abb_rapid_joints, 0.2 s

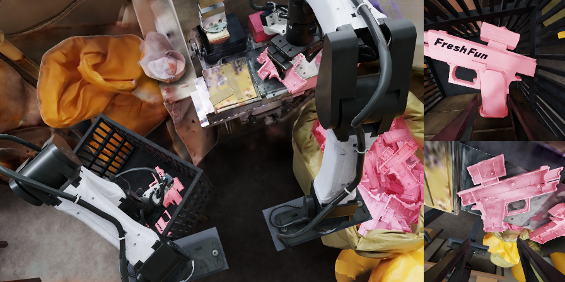R joints -10 112 96 -84 1 -28, 323 -230 67, -16 2 -99, 30 -95 -7, 74. L joints 29 141 29 24 12 87, 192 238 -255, 13 -16 -98, -84 -54 -3, 47. Camera -10 0 694, 34 1 -94, -30 -94 -12
T_ROB_R: MoveAbsJ [-10.4,111.7,96.1,-84.1,0.7,-28.0], vmax, fine, tool0;
T_ROB_R: g_MoveTo 74.1;
T_ROB_L: MoveAbsJ [29.2,141.4,29.2,24.3,12.3,86.7], vmax, fine, tool0;
T_ROB_L: g_MoveTo 46.7;

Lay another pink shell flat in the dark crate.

T_ROB_R: MoveAbsJ [-10.3,111.9,96.3,-84.2,0.5,-28.0], vmax, fine, tool0;
T_ROB_R: g_MoveTo 74.4;
T_ROB_L: MoveAbsJ [28.4,152.4,33.3,29.0,11.3,85.9], vmax, fine, tool0;
T_ROB_L: g_MoveTo 31.9;
